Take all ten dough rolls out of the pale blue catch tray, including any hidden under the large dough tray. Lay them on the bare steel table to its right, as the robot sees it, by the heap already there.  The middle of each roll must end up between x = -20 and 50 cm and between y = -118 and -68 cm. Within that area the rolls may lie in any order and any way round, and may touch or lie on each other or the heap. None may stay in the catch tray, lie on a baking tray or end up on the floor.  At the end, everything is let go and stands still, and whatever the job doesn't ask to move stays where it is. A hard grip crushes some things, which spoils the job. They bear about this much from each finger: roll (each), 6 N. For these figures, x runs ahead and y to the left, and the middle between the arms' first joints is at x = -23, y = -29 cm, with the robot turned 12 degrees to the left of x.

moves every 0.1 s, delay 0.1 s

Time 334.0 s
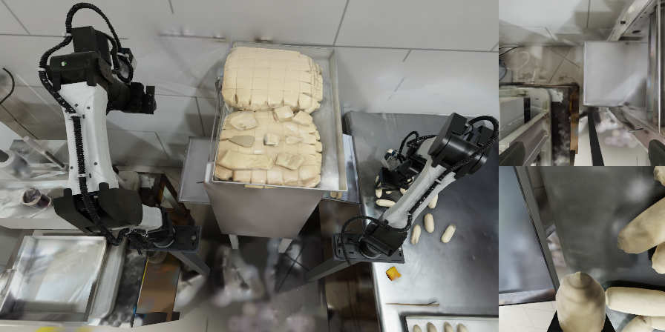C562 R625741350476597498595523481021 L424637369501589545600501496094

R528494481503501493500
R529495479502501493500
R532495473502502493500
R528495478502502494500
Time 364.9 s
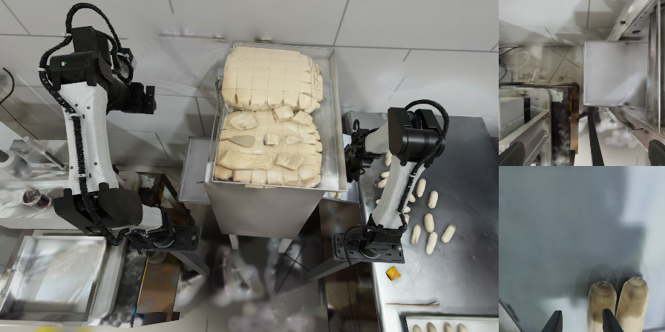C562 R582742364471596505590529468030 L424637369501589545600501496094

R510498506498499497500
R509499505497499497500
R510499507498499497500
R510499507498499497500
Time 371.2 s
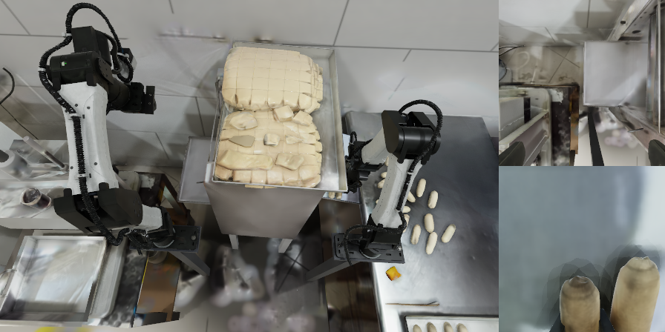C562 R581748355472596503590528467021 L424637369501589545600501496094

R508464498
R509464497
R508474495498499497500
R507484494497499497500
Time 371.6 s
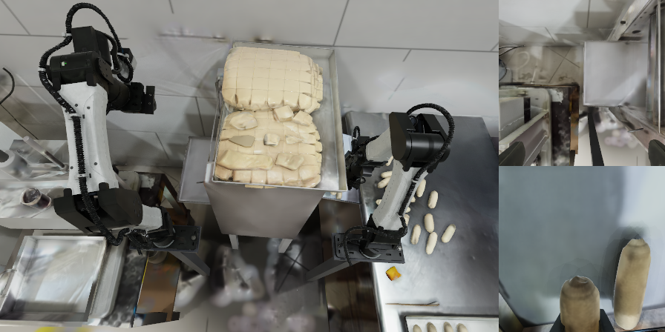C562 R581740355471596505590529468021 L424637369501589545600501496094

R506491494498498497500
R506492497499498497500
R506492499500499497500
R506492499
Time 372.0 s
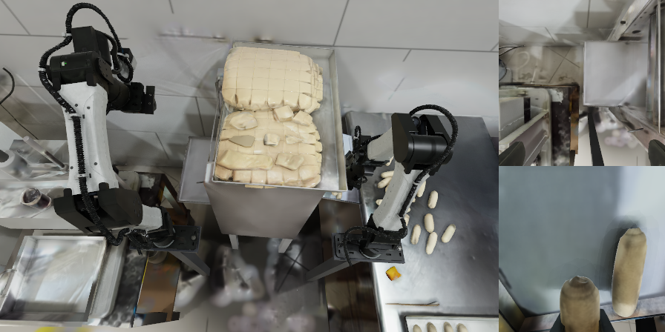C562 R581739354471596503590528468021 L424637369501589545600501496094

R506493500
R506495500
R505499500
R504500499
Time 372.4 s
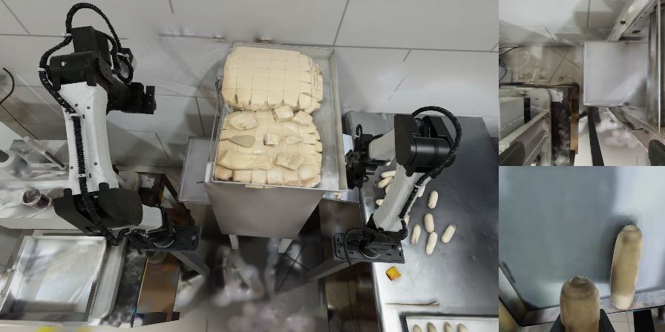C562 R582737354472596503591528468021 L424637369501589545600501496094

R503501500
R502500501
hold
hold
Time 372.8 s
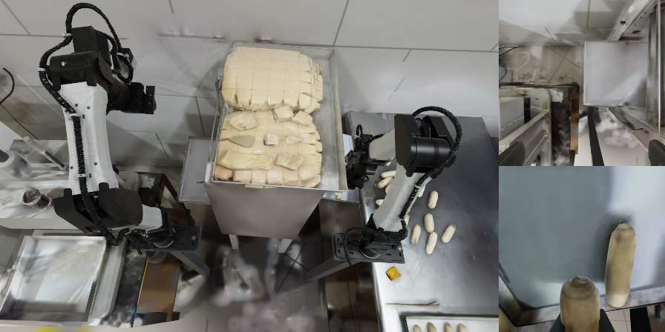C562 R583737354473596502591526468021 L424637369501589545600501496094

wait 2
R510500500
R520500499
R533501497500500499500
R539501495499499498500
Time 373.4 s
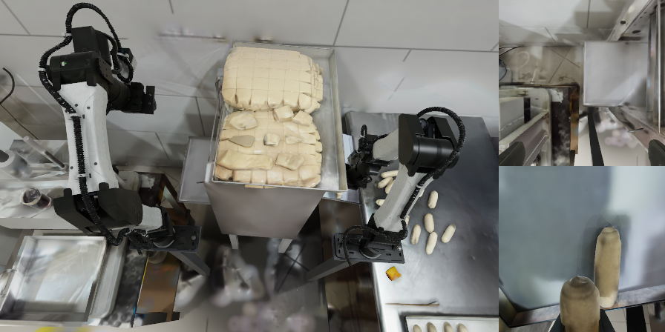C562 R587737353474596503591526467021 L424637369501589545600501496094

R541502494
R528501497499497499500
R528502497499497498500
R530504495498497498500
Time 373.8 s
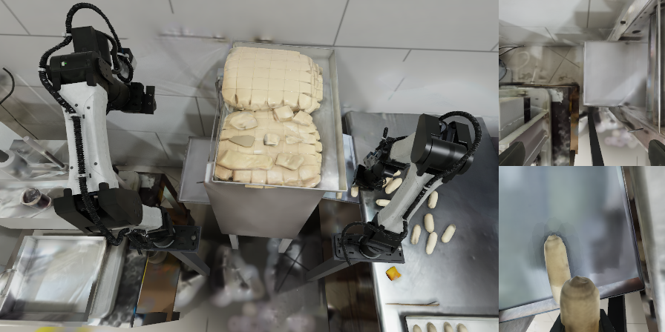C562 R600737352476597505590524464021 L424637369501589545600501496094

R538505494498497498500
R532506495498498499500
R531508492497497499500
R530508490496497499500
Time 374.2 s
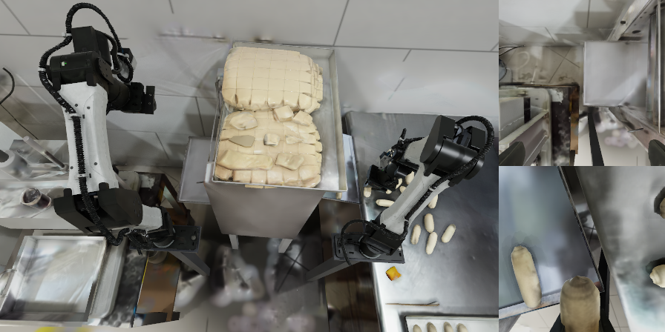C562 R612736351480598507590521463021 L424637369501589545600501496094

R536509490495498499500
R530508492496498499500
R530509492496498499500
R530509490496498500500
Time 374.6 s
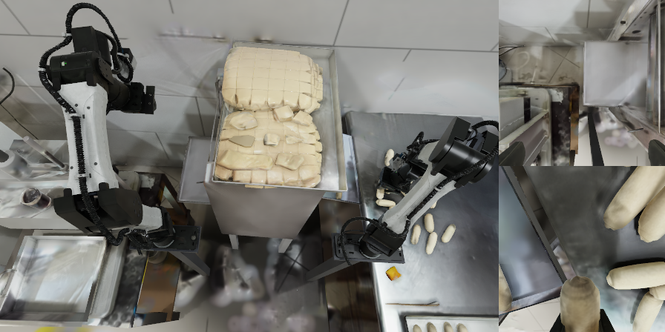C562 R624736349483598506591518462021 L424637369501589545600501496094

R536509490495499499500
R530509491496499500500
R529509492496498500500
R529510491496498500500
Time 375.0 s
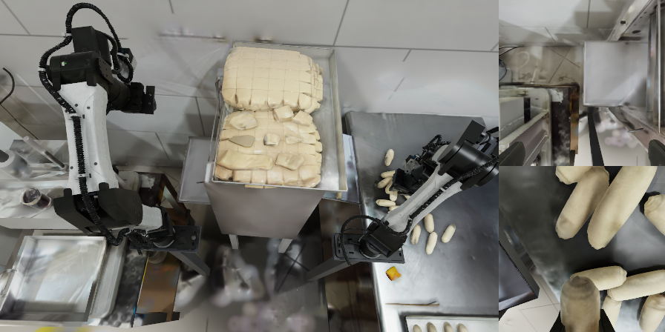C562 R636736347486599506591515461021 L424637369501589545600501496094

R536510490496499500500
R528510491496499500500
R528510492496499500500
R528511491495499500500
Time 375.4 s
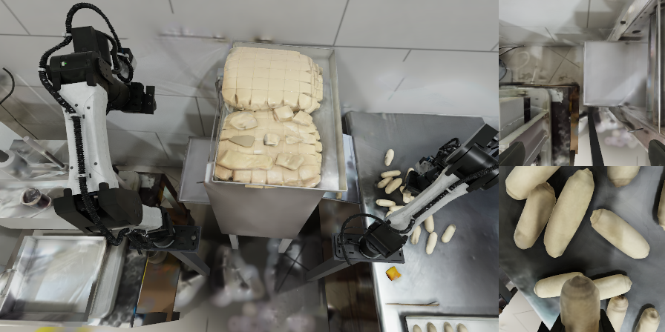C562 R648736345490599505591511459021 L424637369501589545600501496094

R535512491496500500500
R528511491496500501500
R529511491496500501500
R529512492496499501500
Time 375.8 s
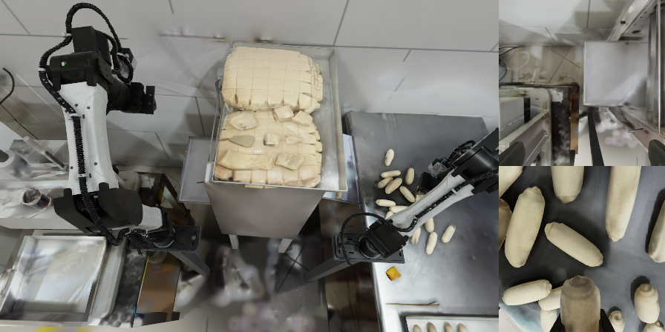C562 R660736344493600504590508458021 L424637369501589545600501496094

R534513492496499501500
R526513491496500501500
R526513490496500502500
R527514491496499502500
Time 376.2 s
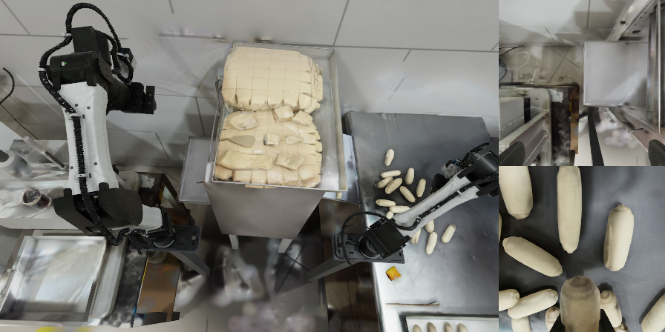C562 R672736342497600504590505456021 L424637369501589545600501496094

R535515492497500502500
R524514493497500502500
R523517492497500503500
R523521492496499503500
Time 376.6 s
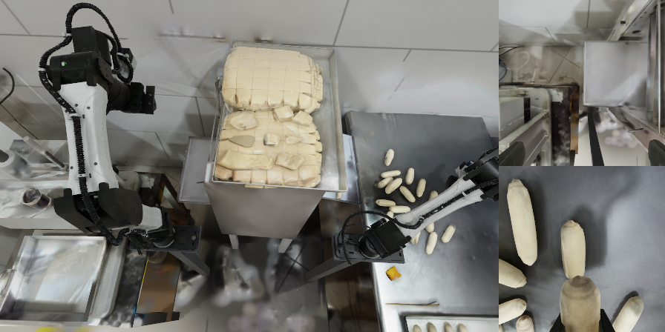C562 R684736340499600503589502455021 L424637369501589545600501496094

R524523494497499503500
R520530492497500503500
R513534492497500503500
R508536495497500503500
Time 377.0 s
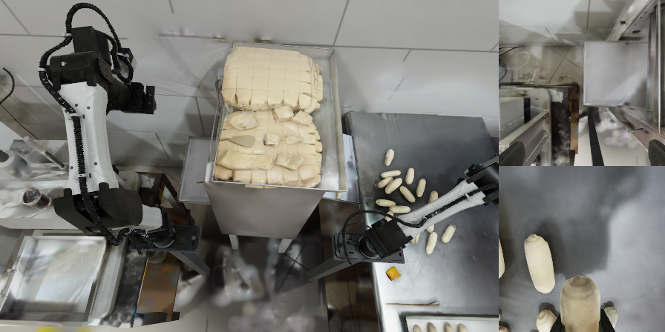C562 R694739339501600503589501455021 L424637369501589545600501496094

R502537497498499504500
R499533498498499503500
R499530498
R499527499
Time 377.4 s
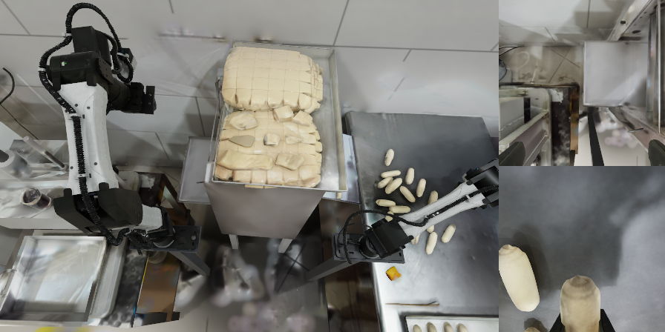C562 R695746338499600501589502455021 L424637369501589545600501496094

R501524500
R501524501
R502524501
R503525501
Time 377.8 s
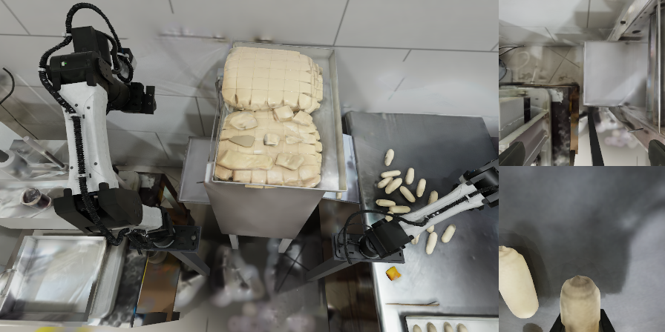C562 R694748337497600500589503455021 L424637369501589545600501496094

R504524502
R504521502
R505518502
R505517502
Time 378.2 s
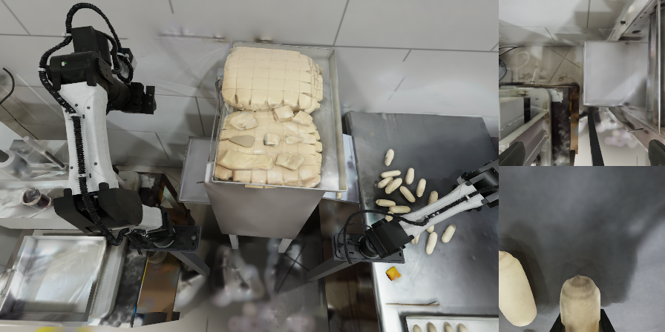C562 R694750337496600500589504455021 L424637369501589545600501496094

R504517502
R504518502501500498517
R502517501500500499517
R502511501500500499510
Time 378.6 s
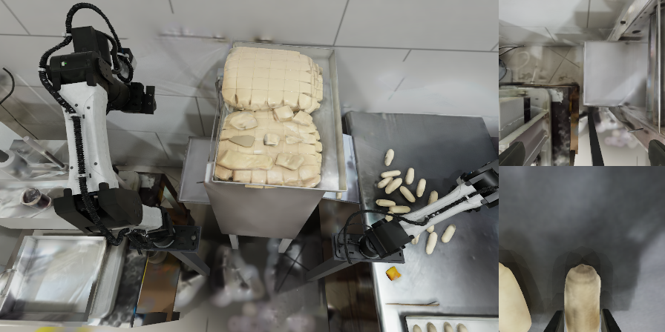C562 R694753337497600500589503455032 L424637369501589545600501496094

R502505501
R503501502
R502500502
hold
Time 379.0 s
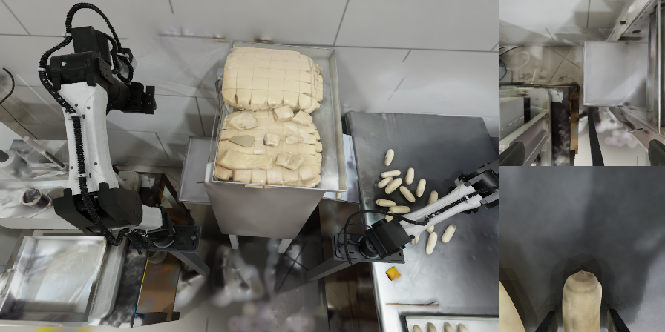C562 R695755337497600500590502455037 L424637369501589545600501496094

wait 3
R499490500
R499480500
R493458501500500502500
R486437502500499503500
R473433504501499503500
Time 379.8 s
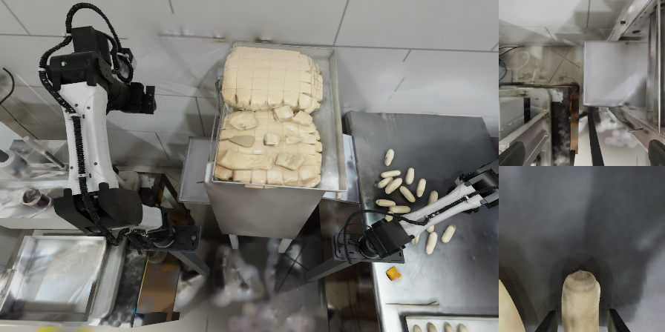C562 R694753337497600500590503455037 L424637369501589545600501496094

R463439505501499503500
R453454506500498505500
R458472506500498506500
R456482507500499506500
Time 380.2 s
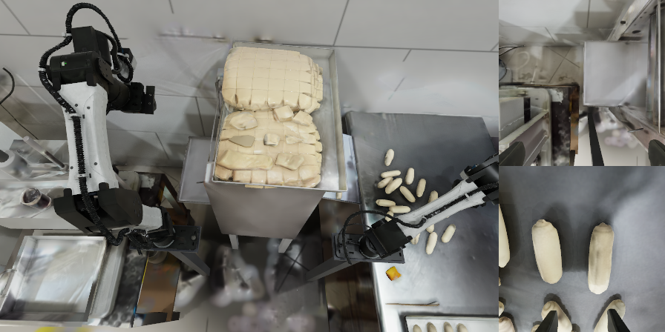C562 R687738338497600500590502458037 L424637369501589545600501496094

R454484506501500506500
R449482508502500505500
R463481513504500502500
R466481517506500501500
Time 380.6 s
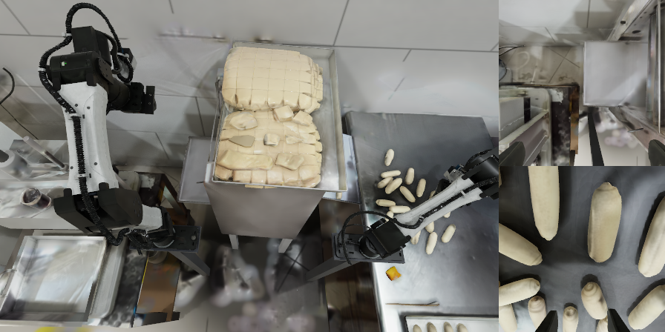C562 R673738337490599496591508460037 L424637369501589545600501496094

R464482517507501501500
R455484515506501502500
R463484515506501502500
R464485516506500502500
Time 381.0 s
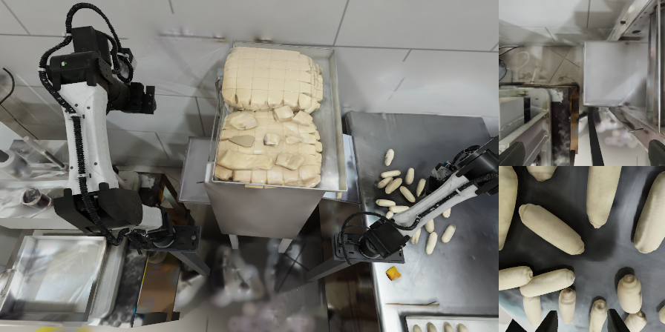C562 R661737340487599496592510462037 L424637369501589545600501496094

R463485516506501502500
R454485514506500503500
R461486514506501503500
R462486514506501503500
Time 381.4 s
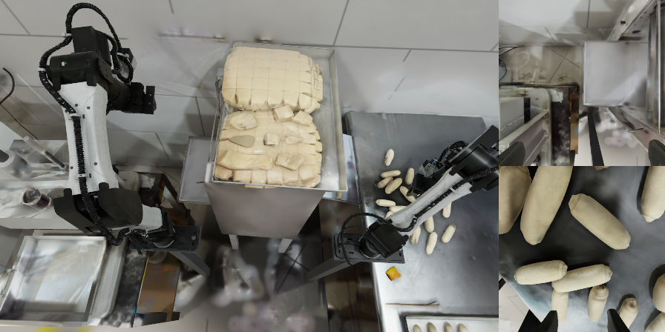C562 R650736342485599496592512464037 L424637369501589545600501496094

R460487514506502504500
R452487513506501505500
R460487512505501504500
R460487512506501504500
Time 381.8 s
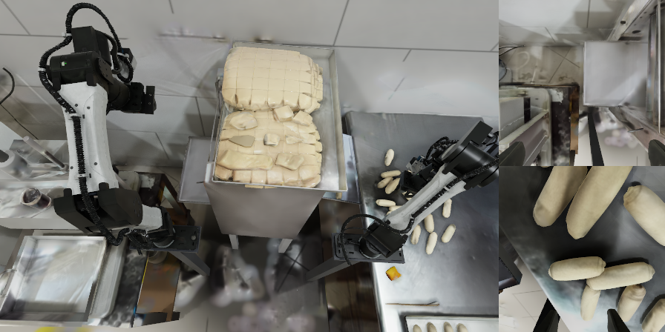C562 R639735344483598497593515466037 L424637369501589545600501496094

R458488512506502504500
R450488511505501505500
R459488511505501505500
R460488511505502505500
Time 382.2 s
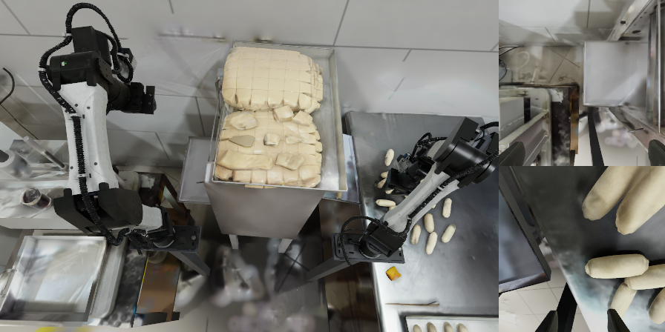C562 R627735347480598498593518469037 L424637369501589545600501496094

R458488510505503505500
R450488509504502505500
R456489509504502505500
R458490509504503505500
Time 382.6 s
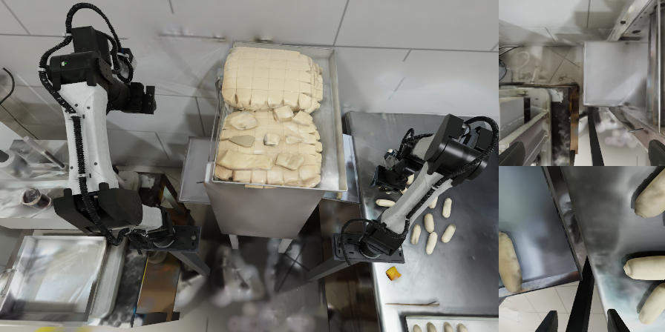C562 R615734349478598498594520471037 L424637369501589545600501496094

R457491508504504505500
R453492507504503505500
R463491506504503505500
R470495506504504505500
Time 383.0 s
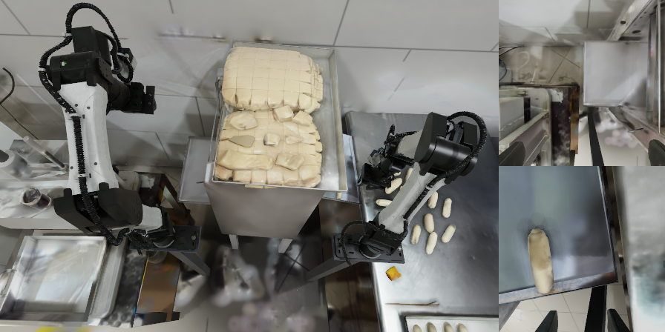C562 R604734351477597498594522473037 L424637369501589545600501496094

R474497506504504505500
R473499504503503504500
R473499502503502505500
R478502500502502505500
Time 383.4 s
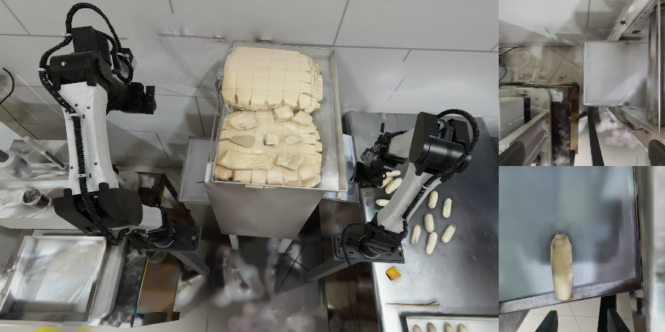C562 R598735354476597500593523472037 L424637369501589545600501496094

R483504498501503505500
R485506497501502504500
R485507494499502504500
R487505493499501505500
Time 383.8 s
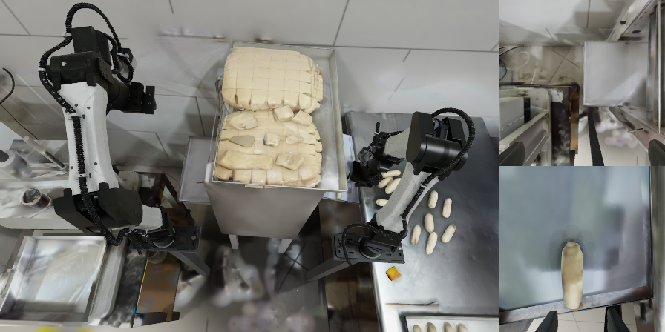C562 R596736355476597503593523472037 L424637369501589545600501496094

R489502493499501505500
R489500493499501504500
R490499493499501504500
R490499493499501504500
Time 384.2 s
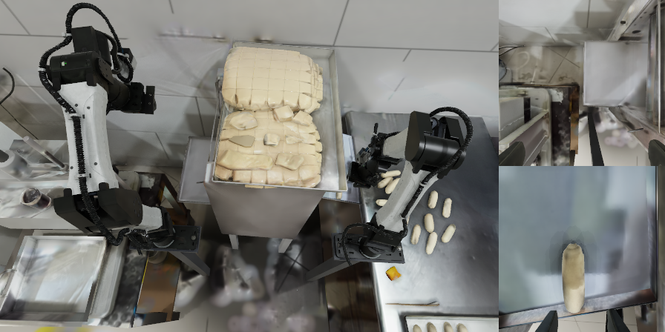C562 R595737355476597503593524471037 L424637369501589545600501496094

R490499492499501504500
R490502494499501504500
R491504497500501503500
R494505501
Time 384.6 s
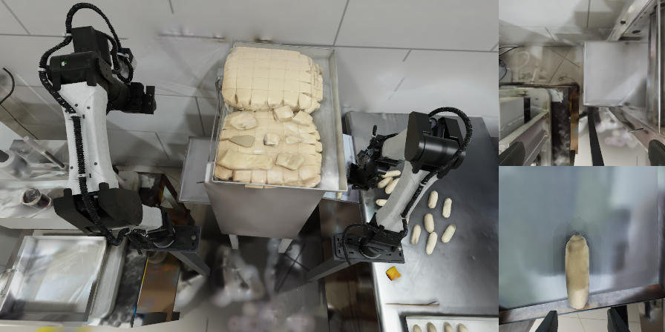C562 R593738354474596502592526470037 L424637369501589545600501496094

R496505500
R498504499
R499502499
hold
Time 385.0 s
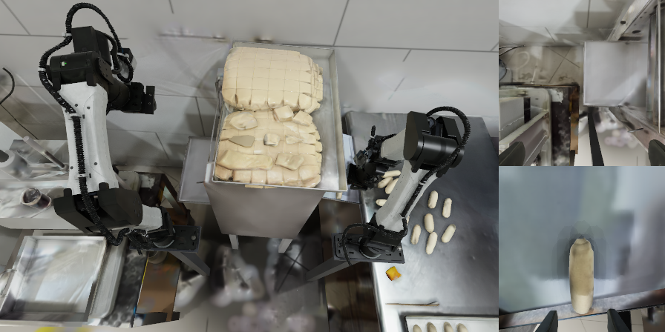C562 R592739354473596503592527470037 L424637369501589545600501496094

R499501498
R499501498
R499501498
hold
hold
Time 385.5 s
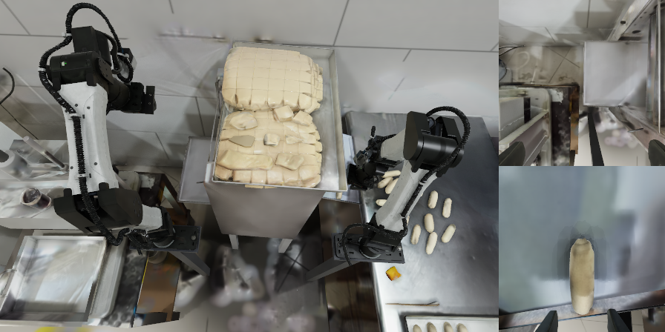C562 R592739354473596503592527470037 L424637369501589545600501496094

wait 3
R498505502
R497510503501499500500
R496514503
R496514504
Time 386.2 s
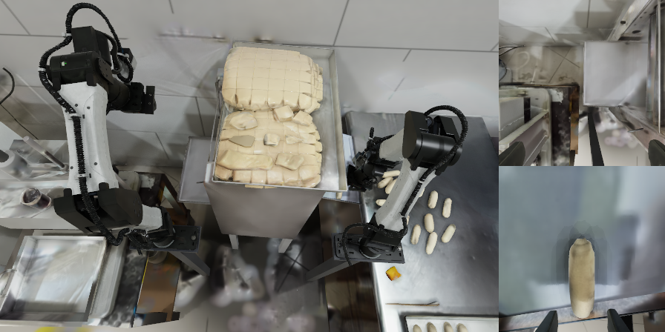C562 R591741353472596502592527470037 L424637369501589545600501496094

R496513505
R496513505
R496513505
R497512505
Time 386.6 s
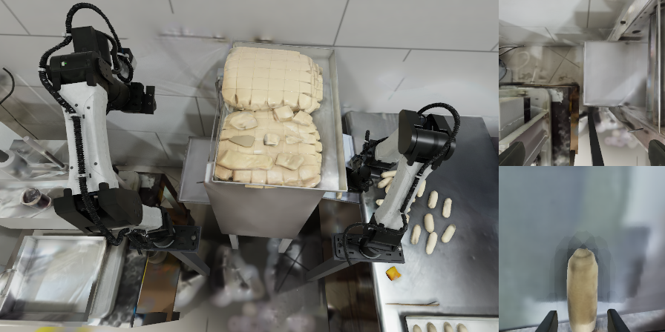C562 R590746353472596502592527471037 L424637369501589545600501496094

R497510505
R498509505
R498507505
R499505505
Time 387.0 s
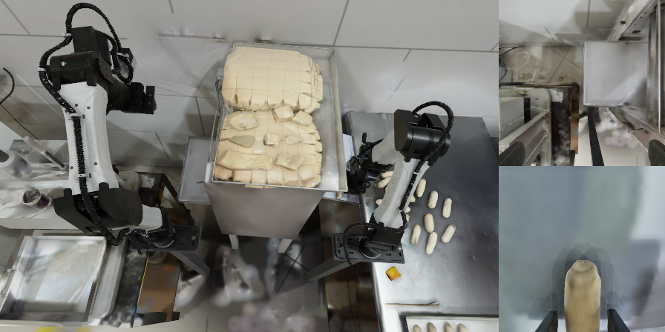C562 R589749354472596502592527471037 L424637369501589545600501496094

R499502502
R499501500500499500500
hold
hold
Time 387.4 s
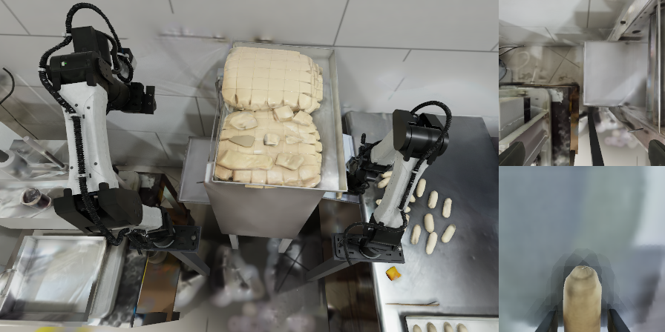C562 R589750354472596503592527471037 L424637369501589545600501496094

hold
hold
R499500500499499500482
R500499500499500500482
R500499501499500500490
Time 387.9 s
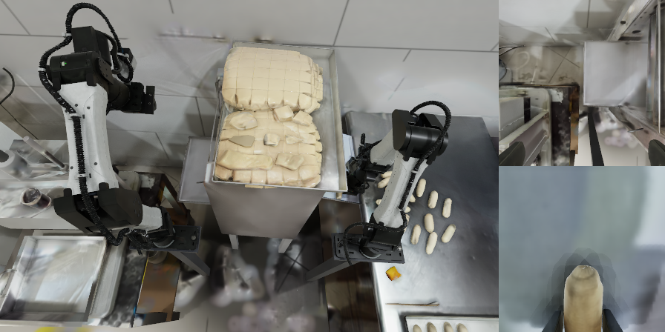C562 R588751353472596502592527471025 L424637369501589545600501496094

hold
hold
hold
R500500498
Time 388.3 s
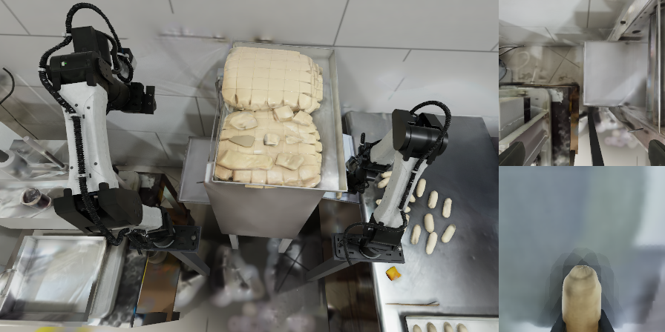C562 R589750354472596502592527471020 L424637369501589545600501496094

R500500497
R501496498
R502492499
R505483500
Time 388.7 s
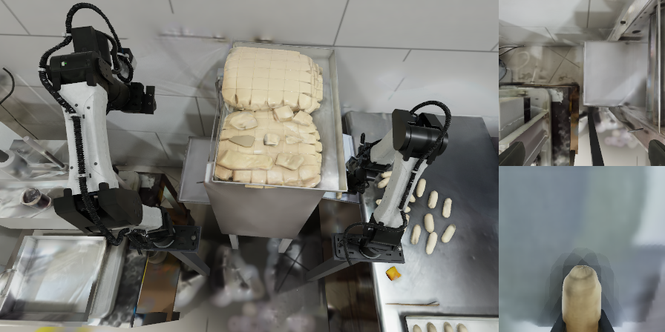C562 R588750353472596501592527471020 L424637369501589545600501496094

R508473501
R510466502
R510464502
R509474500
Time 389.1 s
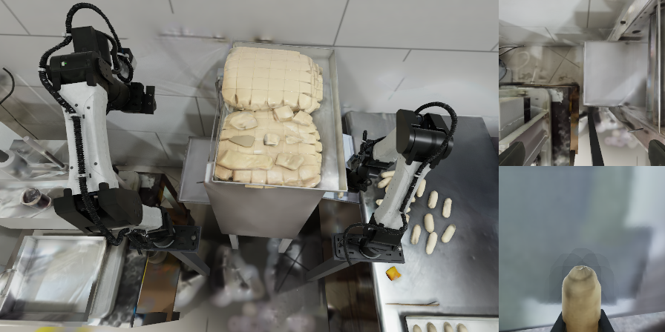C562 R589745353472596500592527471020 L424637369501589545600501496094

R506484499
R505491500
R505492503
R506492505504500499500
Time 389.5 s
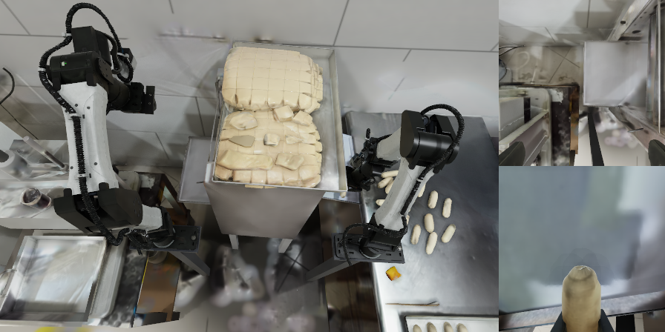C562 R590741352471596498592527470020 L424637369501589545600501496094

R506492506504500499500
R505493506504500499500
R503496503
hold
